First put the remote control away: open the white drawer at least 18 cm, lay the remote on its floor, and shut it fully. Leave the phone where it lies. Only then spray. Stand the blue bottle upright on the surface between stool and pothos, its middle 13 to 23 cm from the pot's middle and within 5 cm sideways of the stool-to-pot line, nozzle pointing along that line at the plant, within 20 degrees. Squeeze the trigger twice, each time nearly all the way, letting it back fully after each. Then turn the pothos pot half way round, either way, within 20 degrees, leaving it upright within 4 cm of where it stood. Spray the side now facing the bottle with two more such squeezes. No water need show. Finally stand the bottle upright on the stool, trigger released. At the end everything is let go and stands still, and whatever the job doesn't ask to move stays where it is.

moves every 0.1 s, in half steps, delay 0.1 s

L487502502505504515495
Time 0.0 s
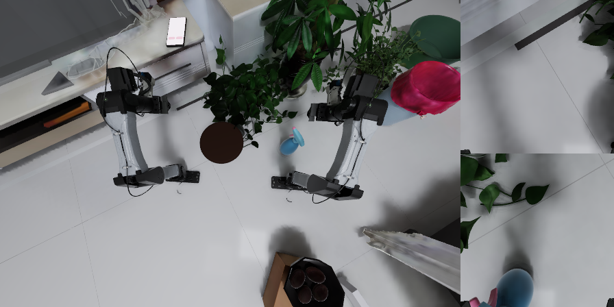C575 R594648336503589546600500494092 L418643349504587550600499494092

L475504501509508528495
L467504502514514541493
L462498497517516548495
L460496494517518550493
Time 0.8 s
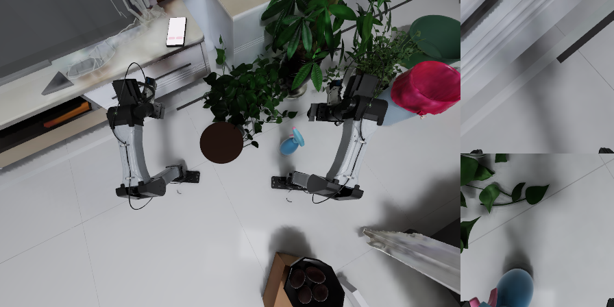C575 R594648336503589546600500494092 L409646351481576563592536485076

L458500494512516553495
L458498494512516553493
L456500494510514553495
L455502491508514553493
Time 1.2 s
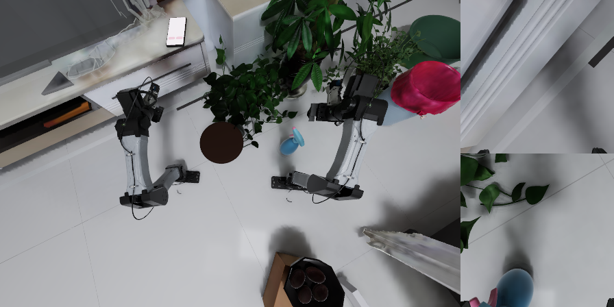C575 R594648336503589546600500494092 L404646352470562572579559482067

L455502491508514553495
L457502492508514554493
L460504494508514554495
L464506495508516553493
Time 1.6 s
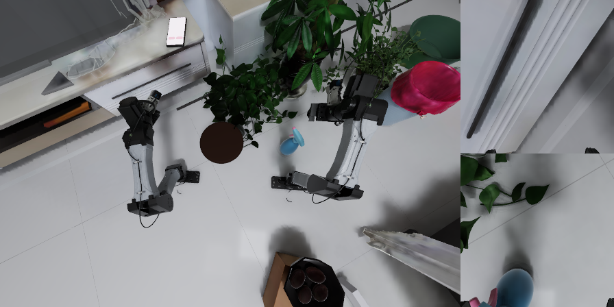C575 R594648336503589546600500494092 L397646352460546579560578485058

L464506495506516552495
L468506498507518550493
L473506501507520550495
L472506517503518547495
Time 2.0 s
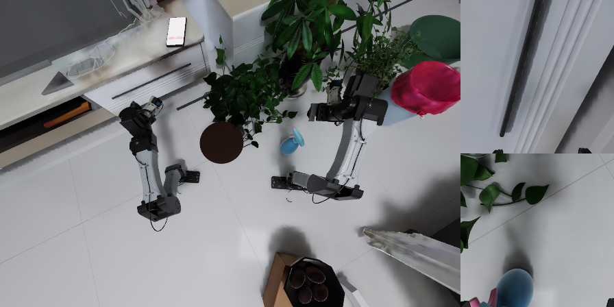C575 R594648336503589546600500494092 L390647352454528584537592490049

L472504529500516543500
L476500532497514534500
L480510531493508525500
L485508528494506519500
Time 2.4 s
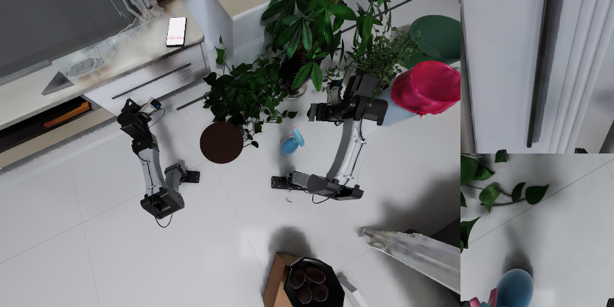C575 R594648336503589546600500494092 L384646356454515587517598492046

L485502524497504516500
L486498518498502512500
L487498514498502510500
L487492514500502508500
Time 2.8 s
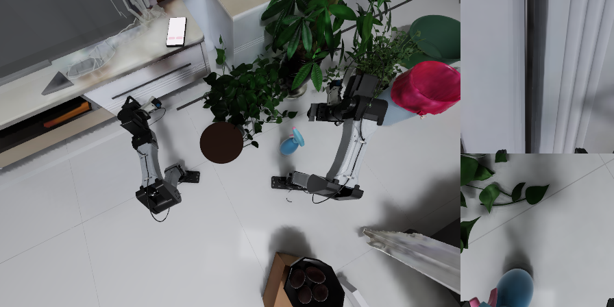C575 R594648336503589546600500494092 L382648360454515588510599489046

L485486513502500509500
L485484513504500509500
L488480510504500509500
L491480504505500507500
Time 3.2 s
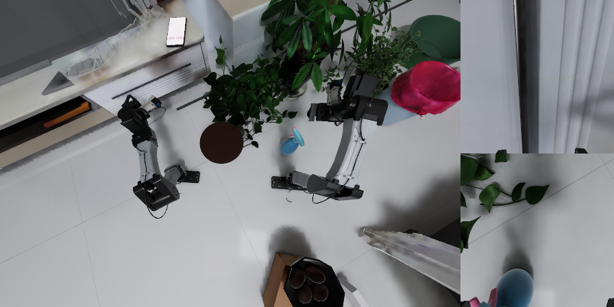C575 R594648336503589546600500494092 L381649363454514588508599488046

L493480503503500505500
L494480501505500505500
L494480501
L494480501
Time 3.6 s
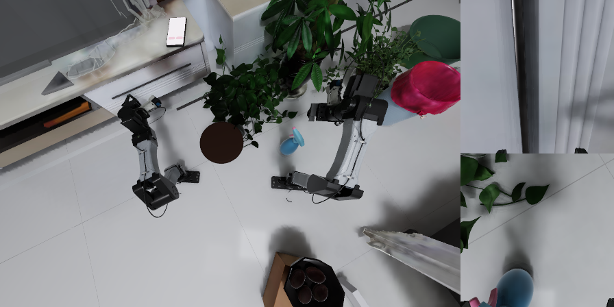C575 R594648336503589546600500494092 L380649363454513588507599488046

L494482499
L494482499
L496484501
L498484502
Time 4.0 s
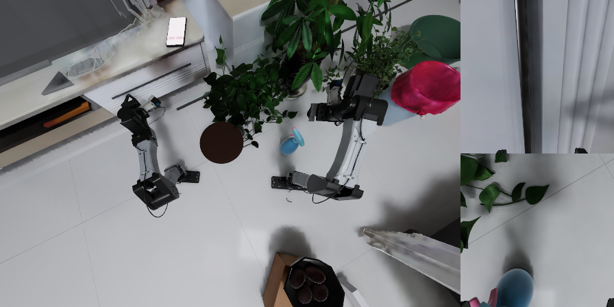C575 R594648336503589546600500494092 L380648363454513588506599489046

L498484502
L498484500
L498484500
L498484500
L498484500
L498484500
L500484502
L500486502
L500486502
L500488502
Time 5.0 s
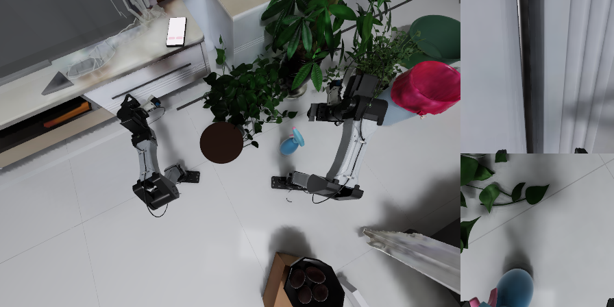C575 R594648336503589546600500494092 L380648363454512588506599489046

L500486500
L500488500
L500488500
L500488500
L500488500
L500488500
L500488500
L500490500
L500494500
hold
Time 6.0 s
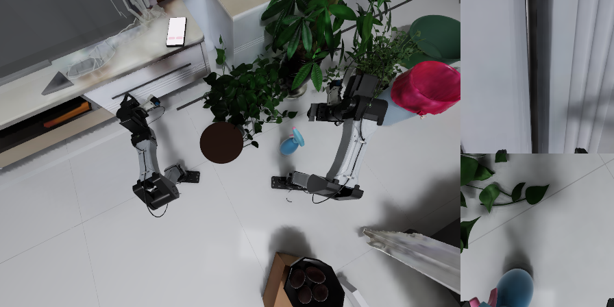C575 R594648336503589546600500494092 L380647363454511588505599490046

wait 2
L491496517500500500495
L482494531500500500495
L484500531
L484510530
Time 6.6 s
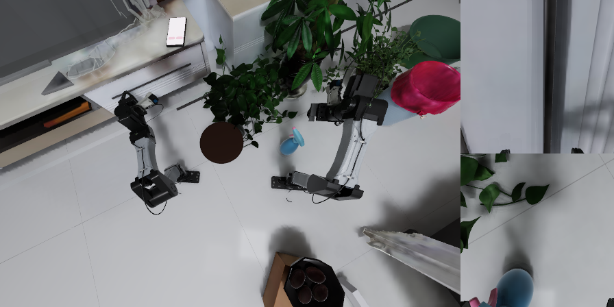C575 R594648336503589546600500494092 L378645366454510588504600492041

L486510528
L487506526
L490508522
L490508519
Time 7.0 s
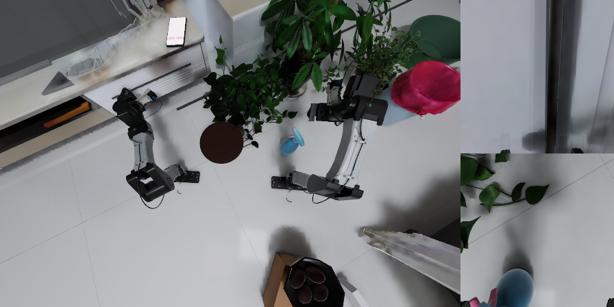C575 R594648336503589546600500494092 L376645370454510588505599491041

L493508517
L493510517
L490510520
L487510524
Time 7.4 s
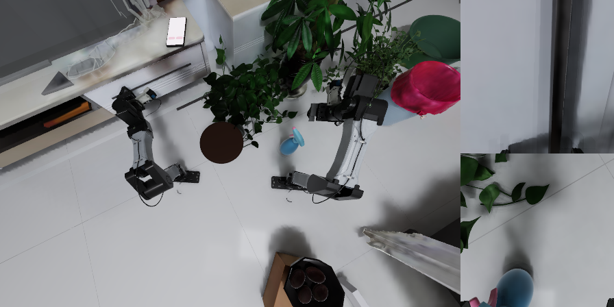C575 R594648336503589546600500494092 L375645371454510588504600491041

L490506522
L490502520
L490504520498500500460
L490502520498500500460
L490500520500500500483
L490488519504500503493
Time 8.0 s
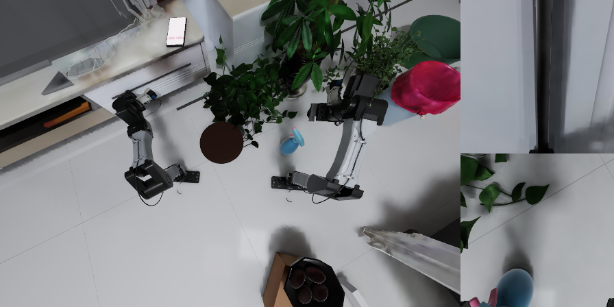C575 R594648336503589546600500494092 L375646372454513588506599489007

L490488519504500503493
L490488519504500503493
L490488519
L490488519
L490488519
L490488519
L490488519
L490488519
L490488519
L490488519
L490488519
L490488519
L490488519
L490488519
L490488519
L500490500
L510490481
L522498459
L535498433
L536498431
L538498428
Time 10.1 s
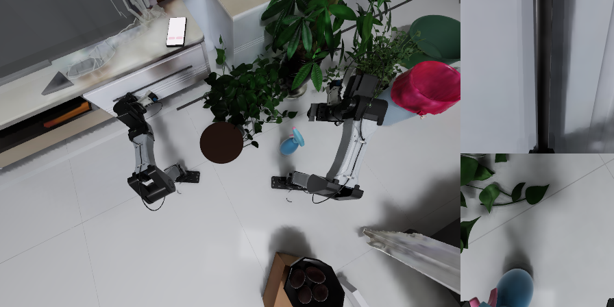C575 R594648336503589546600500494092 L378646366454513588506599489007

L538498428
L535498435
L536496431
L536498430
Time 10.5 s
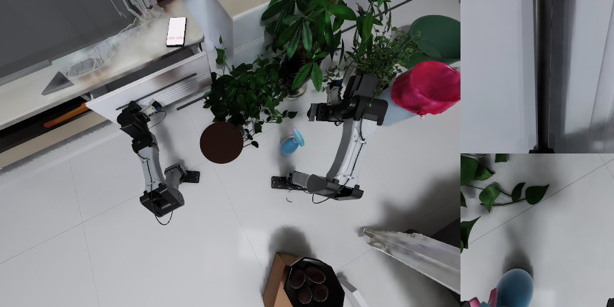C575 R594648336503589546600500494092 L383646355454513588506599488007

L532496439
L533496435
L535496433
L532496441
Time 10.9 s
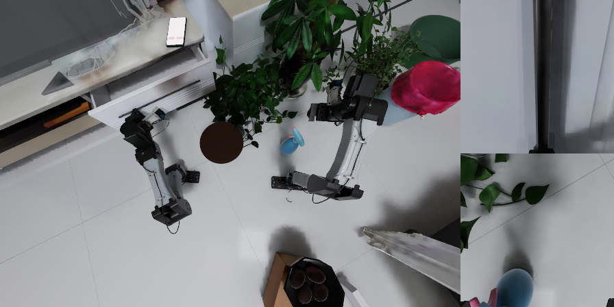C575 R594648336503589546600500494092 L389646345454514588506599488007

L532496439506500503493
L529496443506500503493
L529496444
L519496463
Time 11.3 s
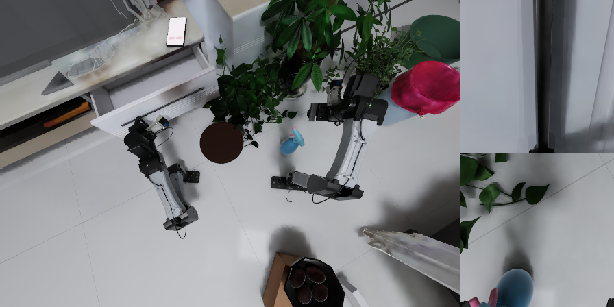C575 R594648336503589546600500494092 L394646335454513588506599488007

L516492470506500503493
L513492474
L516492469
L514490470
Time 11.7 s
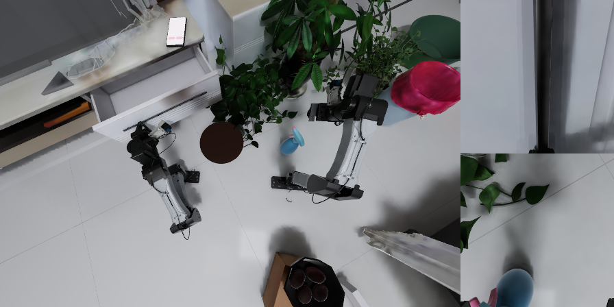C575 R594648336503589546600500494092 L397646329454512588506599489007

L513490476
L510490480
L510490480
L510490480
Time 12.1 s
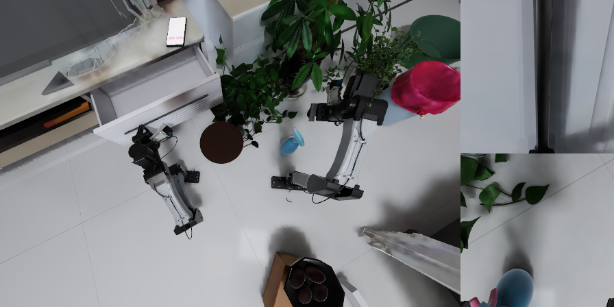C575 R594648336503589546600500494092 L399646326454512588505599490007

L510490480
L507490485
L504490491
L503490493
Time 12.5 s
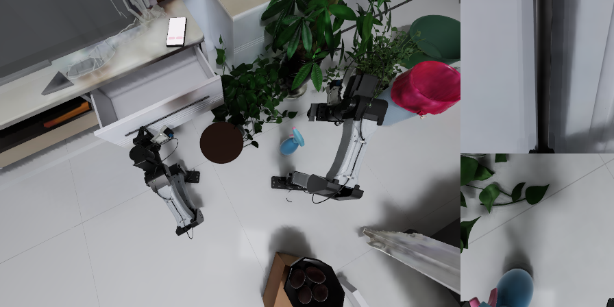C575 R594648336503589546600500494092 L400646324454512588505599490007

L503490493
L503490493
L503490493
L503490493
L503490493
L503490493
L503490494
L501490496
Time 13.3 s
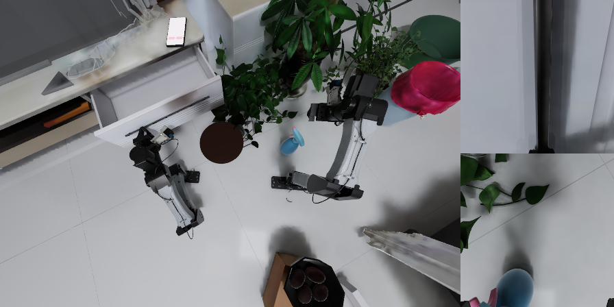C575 R594648336503589546600500494092 L400646324454511588505599490007

L501492494
L501492496
L503490496504500503525
L501492496504500503525
L501494496502498500518
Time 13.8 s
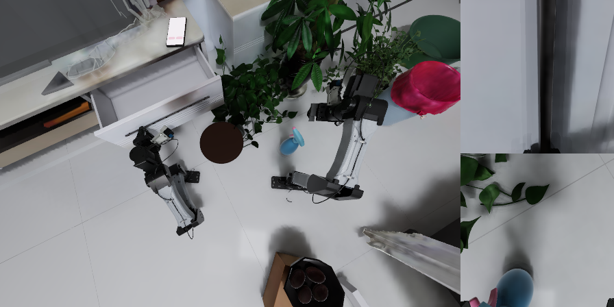C575 R594648336503589546600500494092 L400645323454510588505599491022

L500506502
L498508502
L494510501
L496510501
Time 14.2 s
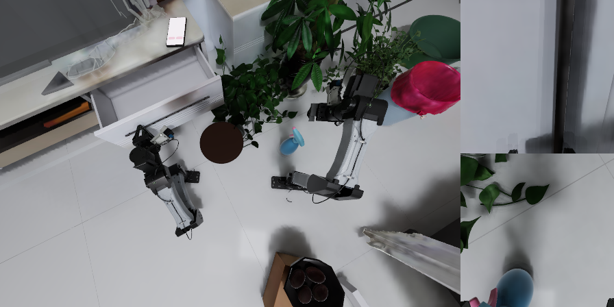C575 R594648336503589546600500494092 L401644323455508589504600492031

L505502487489498486500
L512492470479496473500
L510462480487494461500
L498446498499488453500
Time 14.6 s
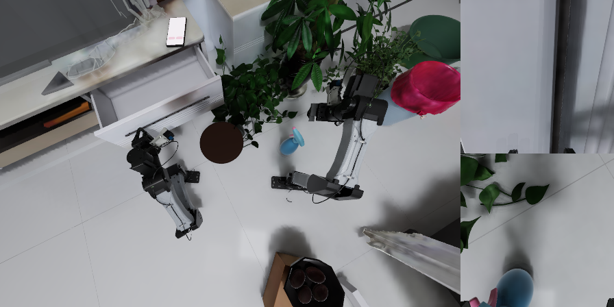C575 R594648336503589546600500494092 L403641318455517587510598486031

L492444511506486446505
L488448512507482442505
L485446513509480441505
L485446515511480441500
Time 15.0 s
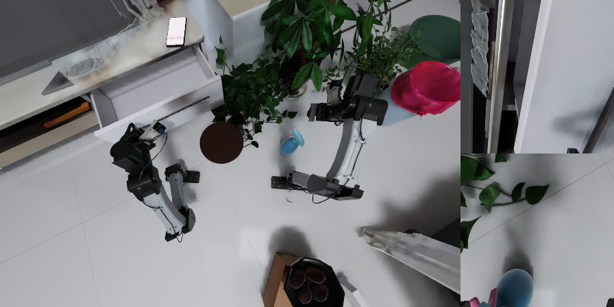C575 R594648336503589546600500494092 L404628318456525586533594489036

L473454525513476441506
L469462535515478444505
L456474547517476444507
L447484553518474447505
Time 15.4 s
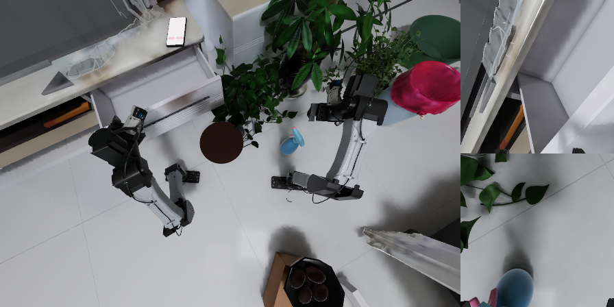C575 R594648336503589546600500494092 L399616319452529583555584503044

L440488556520472449508
L436484557522468451506
L433484554521466453508
L425486549523462456506
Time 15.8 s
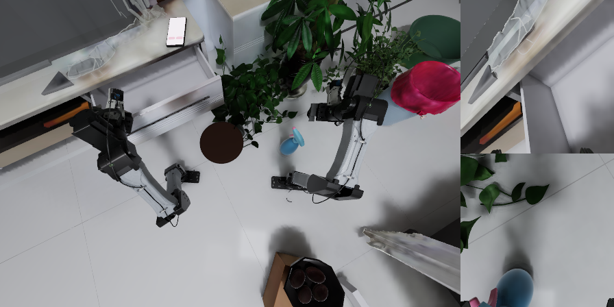C575 R594648336503589546600500494092 L391610328448531580571568519054

L420494546524460458508
L417498541526456460506
L416506537528456463509
L412512534527454466506
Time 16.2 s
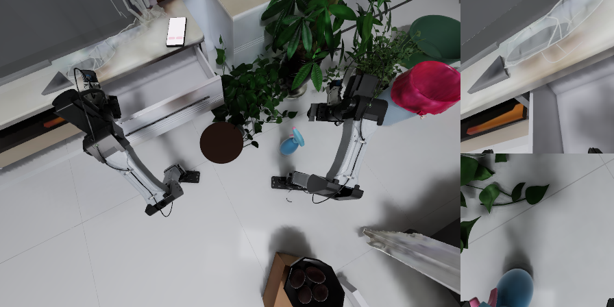C575 R594648336503589546600500494092 L380606336441531574576551540065

L411518530526452468508
L409520527526452468506
L407522527528450471509
L408520525528450471506
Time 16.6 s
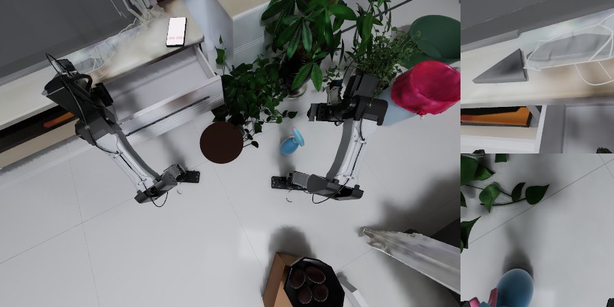C575 R594648336503589546600500494092 L367607343431531565572533561075

L415516520527452475509
L423516518525456478506
L436518514522462480500
L454516505515472487500
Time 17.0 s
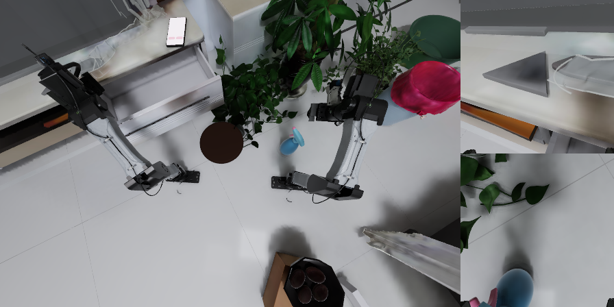C575 R594648336503589546600500494092 L355608347422532554561517578085

L460514505512476488506
L464512505510478490506
L464516507508480489500
L466524508506482489500
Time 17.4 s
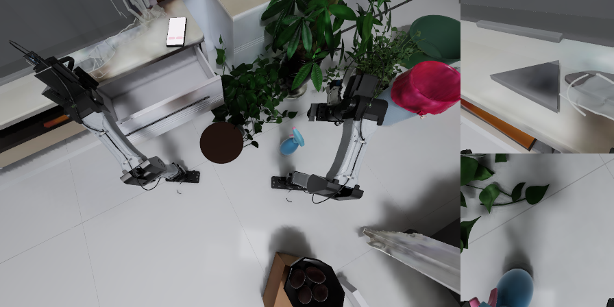C575 R594648336503589546600500494092 L350607349418531549553508584091

L468524506504484491500
L470524506504484491500
L470522506504484491500
L472524507502484490500
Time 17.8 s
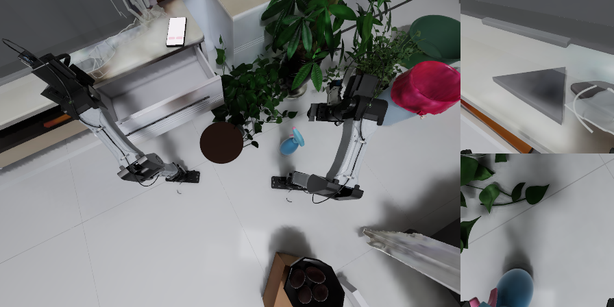C575 R594648336503589546600500494092 L347607350417532546549502587091

L477526504500488492500
L484526501497490493500
L486524499497492495500
L487524502495492495500
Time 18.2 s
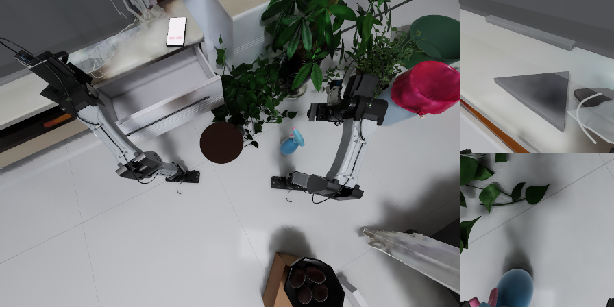C575 R594648336503589546600500494092 L345607350416532544546500589091

L487526502495494495500
L487524502495494495500
L489526502495494495500
L489526502495494495500
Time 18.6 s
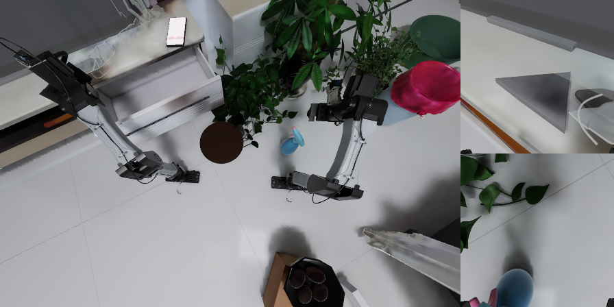C575 R594648336503589546600500494092 L345606350416532543545500589091

L489526502495494495500
L489526502495494495500
L489526502495494495500
L489526504495496495500
L493520503496498497500
L496514501
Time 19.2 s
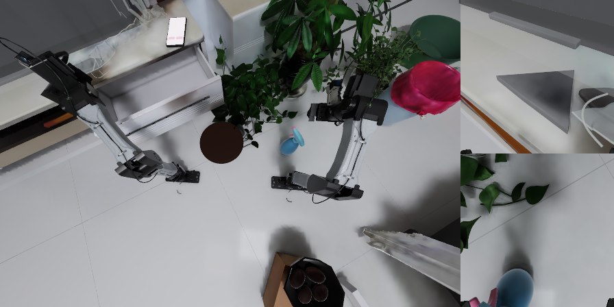C575 R594648336503589546600500494092 L344608350415533541544500590091

L498512500
L498514500
L498512500
L498512500
L498512500
L498512500
L498512500
L498512500
L498508500
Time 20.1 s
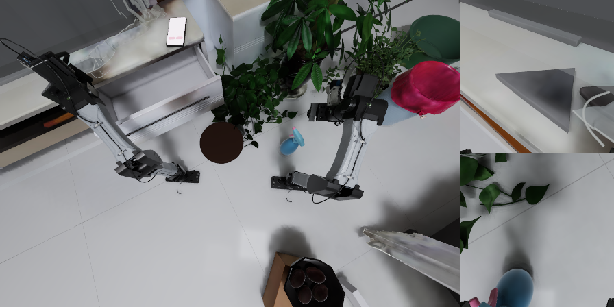C575 R594648336503589546600500494092 L344609350415534541544500590091

hold
hold
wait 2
L520498522496500501500
L540498544493498503500
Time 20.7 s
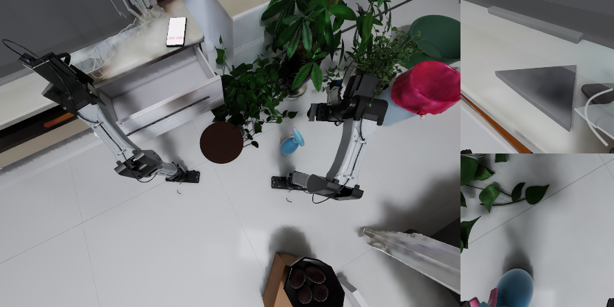C575 R594648336503589546600500494092 L344610350415535540543501590091

L546496556493498503500
L549492562493498505500
L548488558495494505500
L547484554497494506500
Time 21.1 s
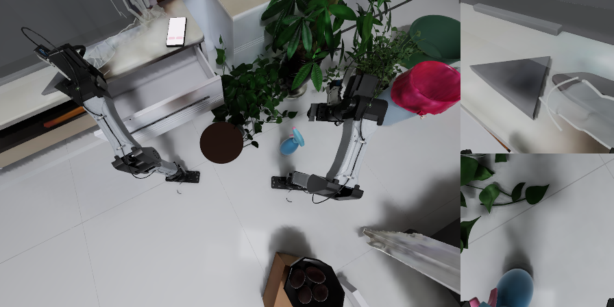C575 R594648336503589546600500494092 L351612359416536539544506589091

L548484556497494507500
L547484554497494507500
L547486552497494506500
L530488534499494504500
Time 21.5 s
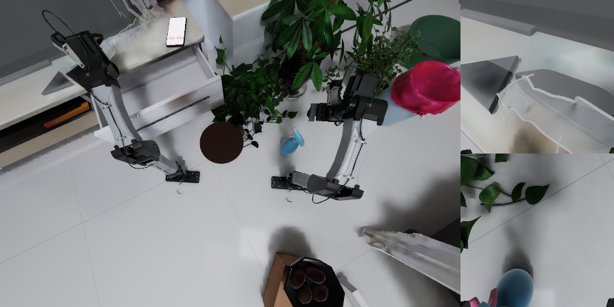C575 R594648336503589546600500494092 L359611369414536537544512589091

L525486527501494504500
L526486525
L529486530501498504500
L527492528
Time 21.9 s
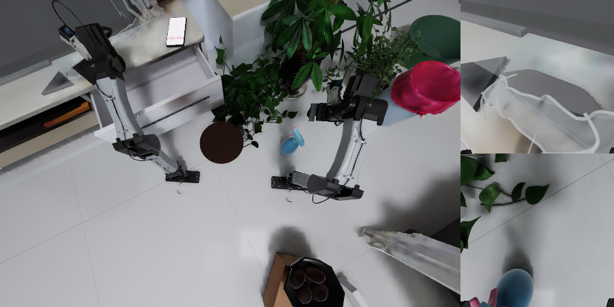C575 R594648336503589546600500494092 L363610374413535535542514590091

L524494525500498502500
L521494520
L521492520502500502500
L521494520
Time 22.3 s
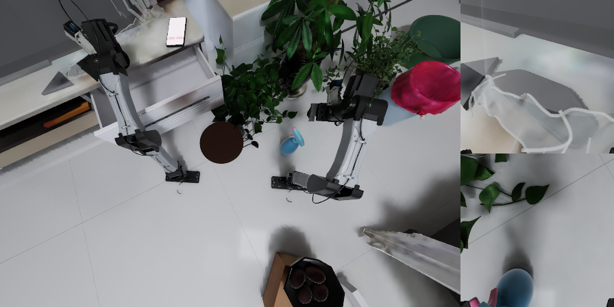C575 R594648336503589546600500494092 L365610377413535534541515590091

L523494521500500502500
L519496518
L513498515
L512496511
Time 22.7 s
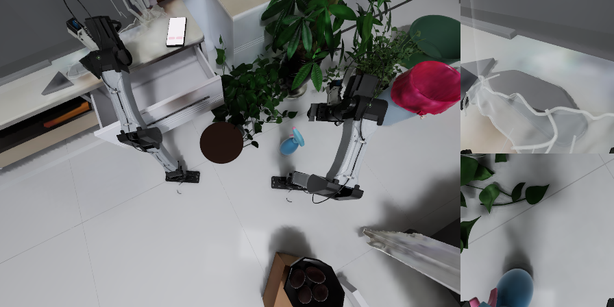C575 R594648336503589546600500494092 L367610379412535533540516590091

L511496506
L511496508
L513498509
L513498509
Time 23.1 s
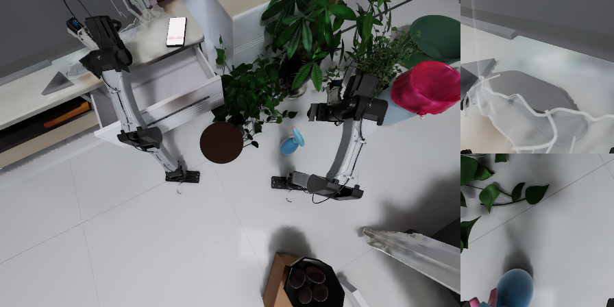C575 R594648336503589546600500494092 L367610379412534533540516590091

L513498509
L513498509
L513498509
L513498509
L513498509
L513498509
L513498509
L492508519
L472516529498502498500
L458528539494504497500
L445540542493504497500
L451536542494506497500
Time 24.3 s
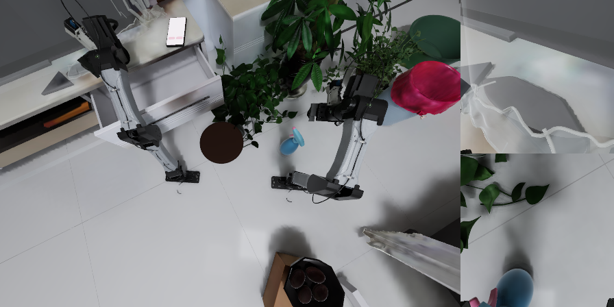C575 R594648336503589546600500494092 L362612382412534532538514591091

L459532535494508497500
L470536531493508497500
L476538528493508497500
L483542525493508497500
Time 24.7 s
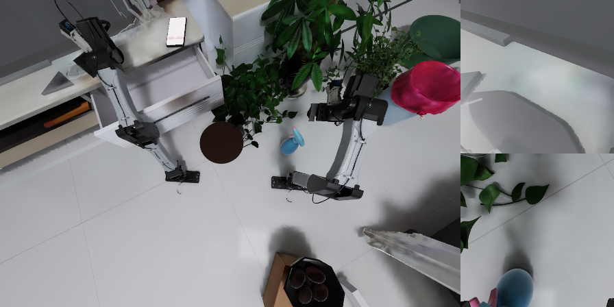C575 R594648336503589546600500494092 L354615385412534532538513591091

L485544524493508497500
L494530501493506497500
L502528478486506497500
L505526464484506497500
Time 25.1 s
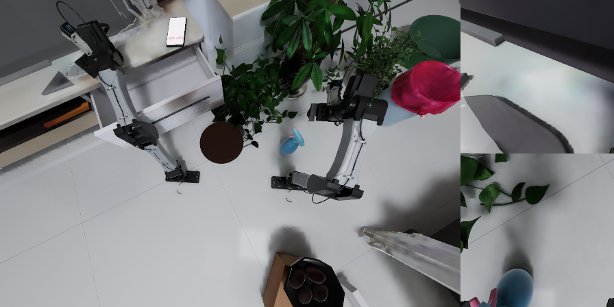C575 R594648336503589546600500494092 L352617387412533534539510591091

L506526460484506497500
L505526462484506497500
L505524462484506497500
L505524462484506499500
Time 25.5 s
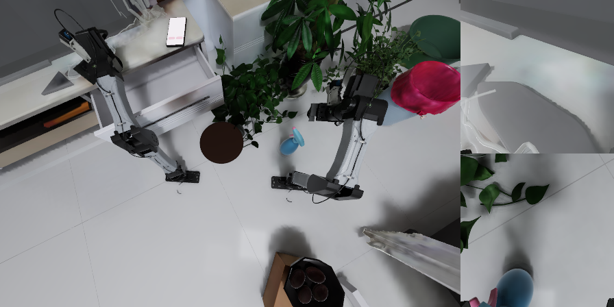C575 R594648336503589546600500494092 L352617380412534534539510591091

L505524462484506499500
L506524460484506499500
L506522460484506499500
L506522460484506499500
